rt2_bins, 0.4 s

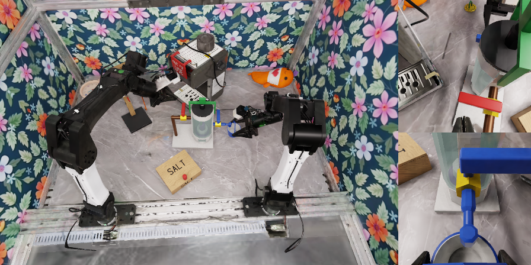R 314 -204 85, 6 84 -53, 100 -7 0, 60. L 375 39 229, 14 -76 -64, -99 -16 -1, 0. Camera -188 -35 875, 53 -2 -85, -5 -100 -1

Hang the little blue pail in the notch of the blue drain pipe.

0 128 128 136 128 128 128 119 130 137 133 116 107 177 239
